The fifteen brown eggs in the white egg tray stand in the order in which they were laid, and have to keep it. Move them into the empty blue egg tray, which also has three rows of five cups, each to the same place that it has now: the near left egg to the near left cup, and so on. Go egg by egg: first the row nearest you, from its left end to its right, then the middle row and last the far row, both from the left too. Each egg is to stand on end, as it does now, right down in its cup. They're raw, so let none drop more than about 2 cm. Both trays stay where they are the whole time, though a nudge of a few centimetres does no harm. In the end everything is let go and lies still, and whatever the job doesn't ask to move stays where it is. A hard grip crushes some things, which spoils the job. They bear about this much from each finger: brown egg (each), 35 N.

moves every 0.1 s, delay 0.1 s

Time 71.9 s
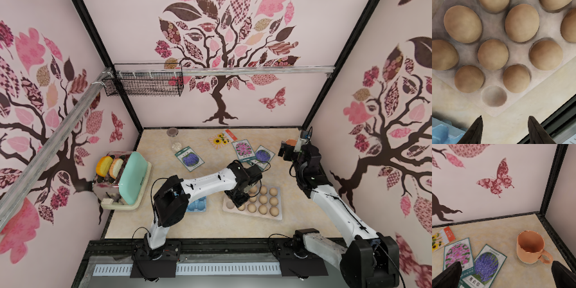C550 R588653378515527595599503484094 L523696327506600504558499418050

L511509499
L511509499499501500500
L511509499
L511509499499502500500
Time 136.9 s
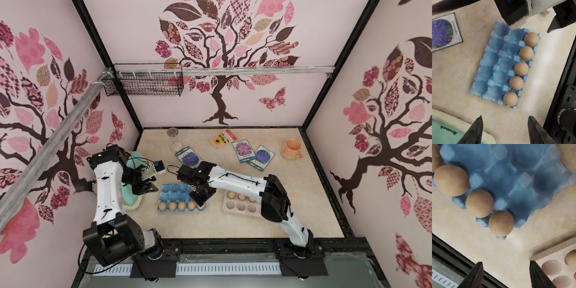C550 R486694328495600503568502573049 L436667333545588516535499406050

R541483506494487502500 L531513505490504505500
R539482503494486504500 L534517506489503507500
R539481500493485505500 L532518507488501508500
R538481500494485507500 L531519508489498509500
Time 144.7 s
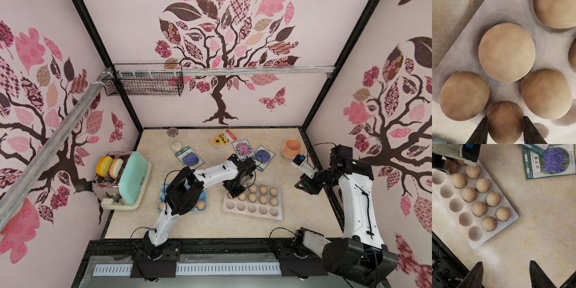C550 R586666335466588533570500571049 L520709342499600499556500417038

L500493500501500499506
L500487500502500498500
L499475500504500495500
L499462500505500493500
L498449499507500490500
L497443498509500489500
L485448497508500490500
L475457496506499493500
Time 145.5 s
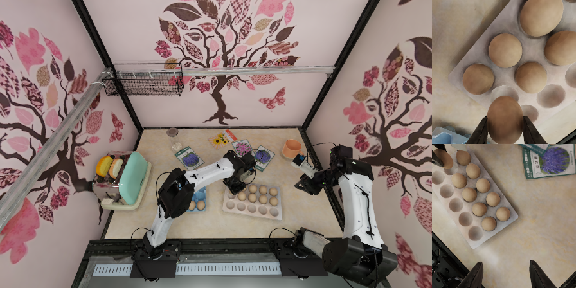C550 R586666335466588533570500571049 L520697342508600506556500417038

L464471496504501496500
L458481499504503498500
L455489499504505499500
L456492499504507499500
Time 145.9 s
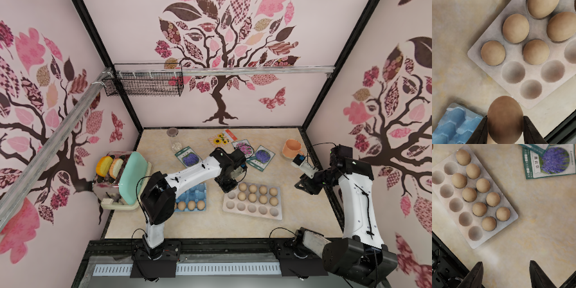C550 R586666335466588533570500571049 L509690341510599508556501417038

L458493500505507499500
L460493501506507498500
L460494500506507498500
L459494500507507498500
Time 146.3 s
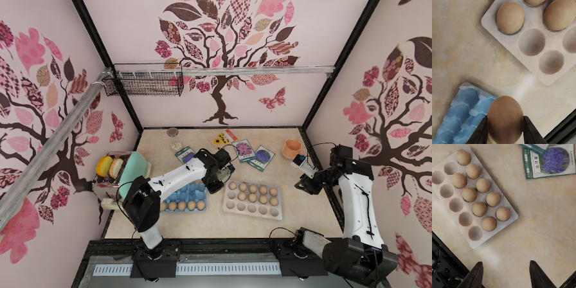C550 R586666335466588533570500571049 L495690340509599509553503415038

L459495501507506498500
L459495501507505498500
L460496501508504498500
L460497500508504499500
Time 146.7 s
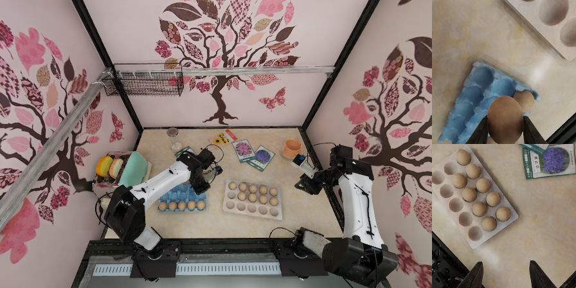C550 R586666335466588533570500571049 L481689340510599512551506414038

L460498499509503499500
L460498500510503499500
L460499500510502500500
L460499501510501500500
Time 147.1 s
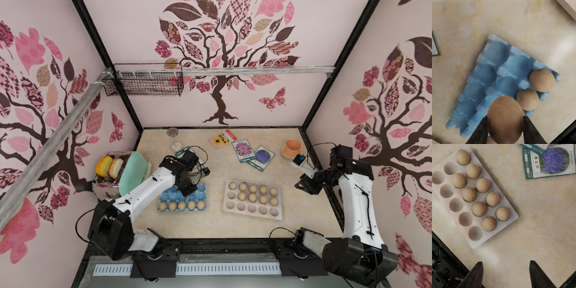C550 R586666335466588533570500571049 L467690339510598517551510415038

L460499501510500501500
L459499501511499501500
L460499501509497502500
L461500501507496503500
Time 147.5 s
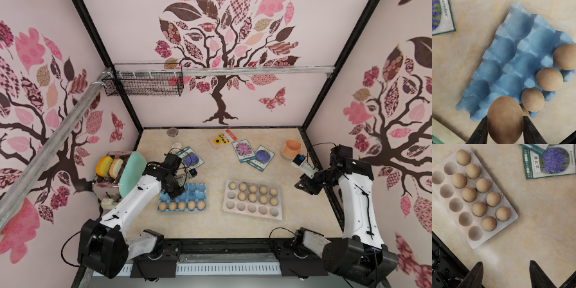C550 R586666335466588533570500571049 L453690338508597525555516418038

L474500502505498502500
L476501501504495502500
L478501501504493501500
L476501501504491500500
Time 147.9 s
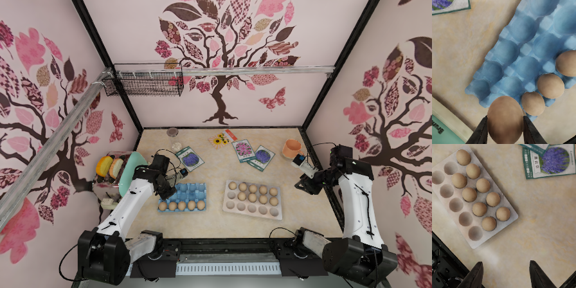C550 R586666335466588533570500571049 L444691338504596527560519422038

L482500501504493500500
L487503501502495500500
L490505501501496500500
L490507501501496500500
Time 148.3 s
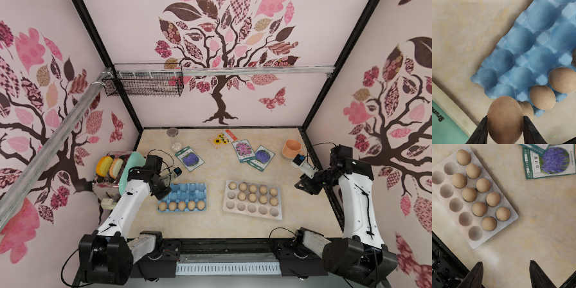C550 R586666335466588533570500571049 L438691338502596527566519428038

L491509501500497500500
L492509501500497500500
L493508501500497500500
L493508501500497500500
